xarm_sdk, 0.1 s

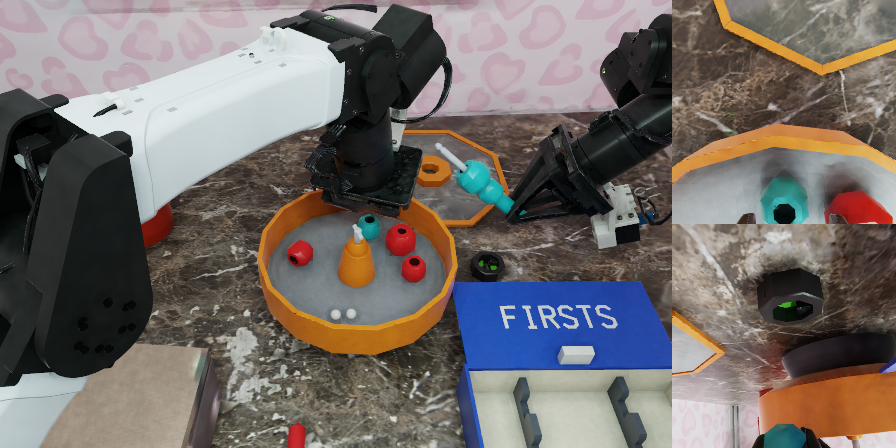R 414 -219 97, 4 67 -74, -98 19 11, 15. L 422 -52 103, 35 -16 -92, -38 -92 2, 33. Camera -56 19 543, 71 -4 -70, -6 -100 0
right.set_servo_cartesian([413.7, -218.8, 97.0, 171.3, 41.8, -106.6])
right.set_gripper_position(136)
left.set_servo_cartesian([422.4, -51.8, 102.6, 179.0, -22.5, -21.9])
left.set_gripper_position(289)

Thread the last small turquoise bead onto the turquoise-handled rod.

right.set_gripper_position(2)
left.set_servo_cartesian([424.1, -50.4, 70.6, 179.7, -20.0, -22.3])
